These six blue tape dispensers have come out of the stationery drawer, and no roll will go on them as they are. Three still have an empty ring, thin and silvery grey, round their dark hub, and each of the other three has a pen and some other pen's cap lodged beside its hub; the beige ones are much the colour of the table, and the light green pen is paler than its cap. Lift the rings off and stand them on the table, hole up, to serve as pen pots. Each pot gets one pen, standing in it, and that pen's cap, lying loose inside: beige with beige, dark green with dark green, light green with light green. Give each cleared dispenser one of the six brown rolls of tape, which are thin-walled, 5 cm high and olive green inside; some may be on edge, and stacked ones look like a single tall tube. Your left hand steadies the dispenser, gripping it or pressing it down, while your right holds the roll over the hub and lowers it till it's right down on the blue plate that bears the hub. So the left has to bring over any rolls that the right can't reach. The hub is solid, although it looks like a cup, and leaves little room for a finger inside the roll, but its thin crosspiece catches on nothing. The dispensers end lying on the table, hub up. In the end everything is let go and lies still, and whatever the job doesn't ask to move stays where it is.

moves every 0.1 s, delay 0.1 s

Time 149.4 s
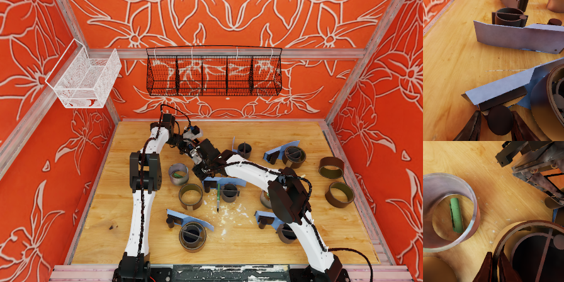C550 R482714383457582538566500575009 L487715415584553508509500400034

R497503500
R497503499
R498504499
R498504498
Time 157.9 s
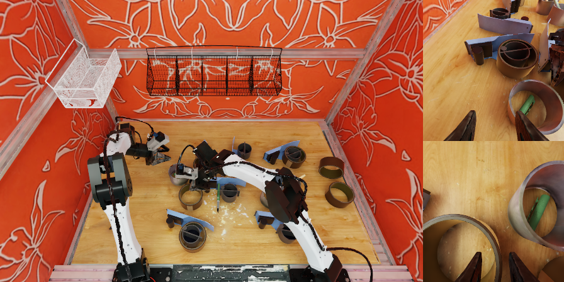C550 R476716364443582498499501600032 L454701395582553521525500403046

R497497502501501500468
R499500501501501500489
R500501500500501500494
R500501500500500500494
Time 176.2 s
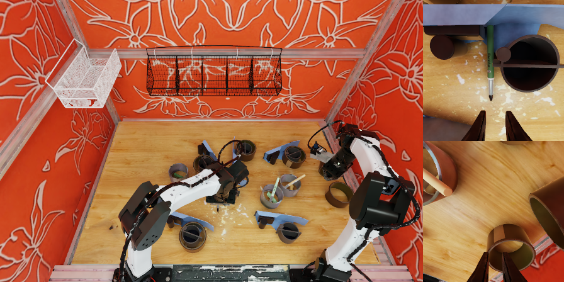C550 R616702364499600501580500560017 L507710344502598520600500493023

R503503486498500499500 L495505496
R503502486 L495505496
R502500487 L495505496
R500499487 L495503496
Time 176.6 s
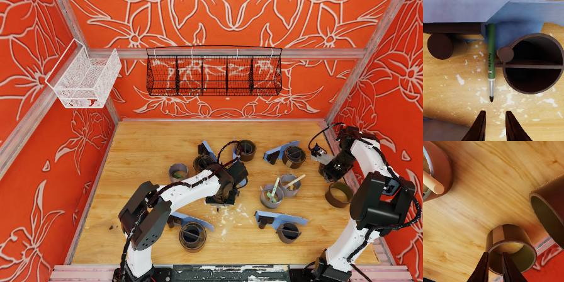C550 R617704363499600502580500560017 L507711344502598520600499493023

R499498487 L496502497
R499498487 L496502497
R499498487 L495502496
R499497487 L495502496
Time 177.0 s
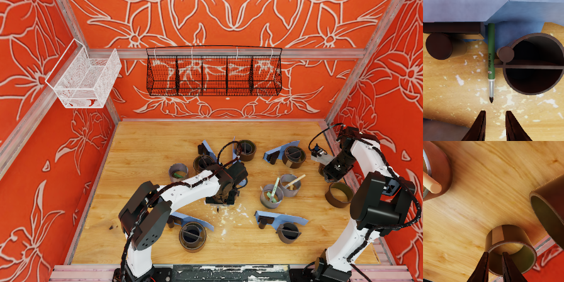C550 R617704363499600501580500560017 L507711344502598520600499493023

R499496488 L495501496
R500497491 L497500497
R500499493 L498499498
R500501496 L498499498
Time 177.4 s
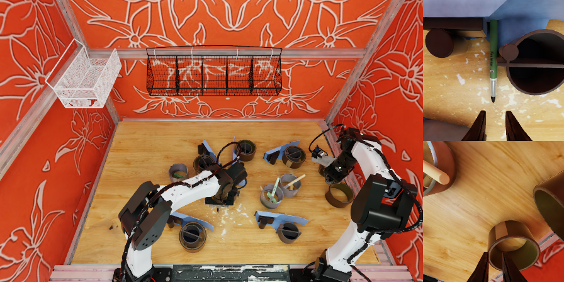C550 R617703361500600501580500560017 L506712343502598519600500494023

R500501498 L498498498
L498498498
L499498499
hold
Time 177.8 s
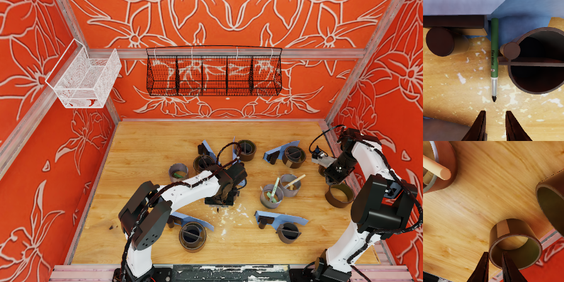C550 R617703360500600500580500560017 L506712343501598518600500493023

hold
hold
hold
hold
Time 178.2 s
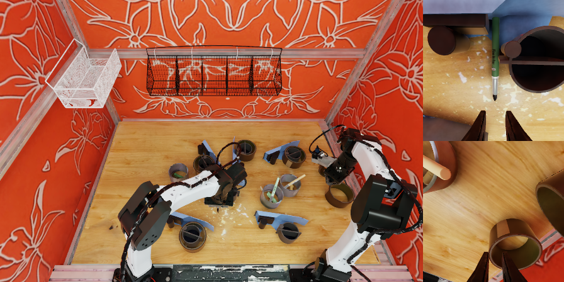C550 R617703360500600500580500560017 L506712343501598518600500493023

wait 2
L502509503500500499500
L504517506501500498500
L503525507
L503528507
L504524506
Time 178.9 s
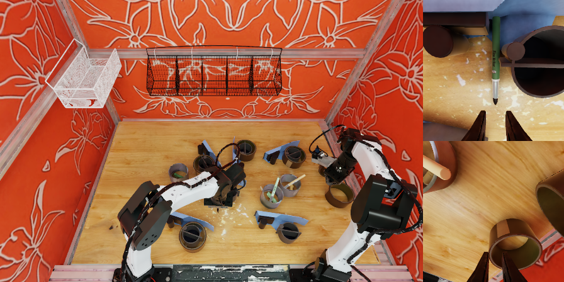C550 R617703360500600500580500560017 L505714343502598519600499493023

L504524506
L503524505
L502523504499500501500
L501522503
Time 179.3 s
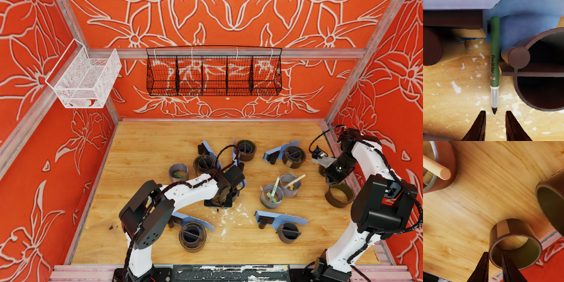C550 R617703360500600500580500560017 L506718344503598520600498493023

L501522503
L500520502
L500521501498499502500
L499521501497499503500
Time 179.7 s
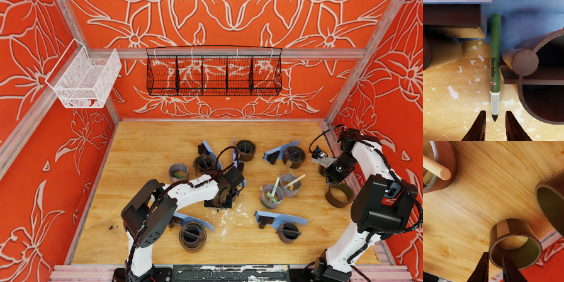C550 R617703360500600500580500560017 L506721345503598520600498493023

L499519501498499502500
L500516501
L501513501
L500512501
